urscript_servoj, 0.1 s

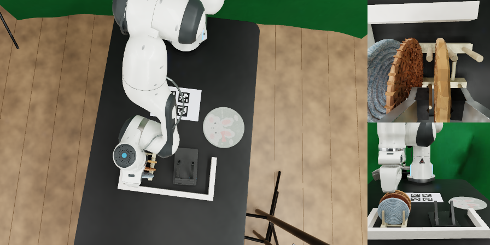R joints -13 28 -2 -123 5 152 -60, 549 -148 101, 0 0 -100, -100 9 0, 16. Camera 582 24 1242, -17 -1 -99, -5 100 0
servoj([-0.2280, 0.4810, -0.0308, -2.1473, 0.0794, 2.6568, -1.0485])
rq_move(205)

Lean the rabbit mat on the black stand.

servoj([-0.2202, 0.3524, -0.0420, -2.1694, 0.0646, 2.5428, -1.0351])
rq_move(208)
